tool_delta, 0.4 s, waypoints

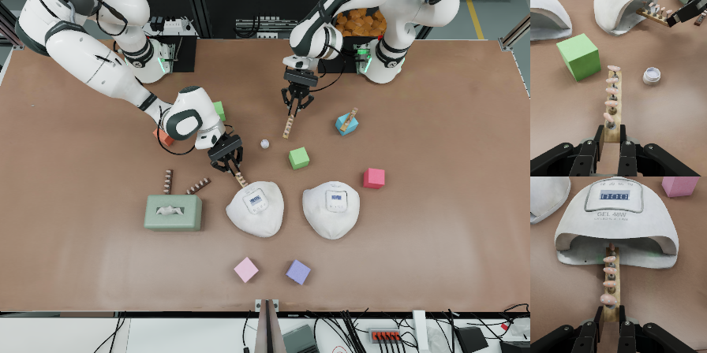R -116 1019 370, 35 80 -49, -82 0 -57, 22. L 113 993 615, -21 74 -63, -96 -2 29, 22. Camera 1065, 0 95 32, 100 0 0

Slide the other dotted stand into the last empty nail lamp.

R526499536500498499478 L555441503508501494478
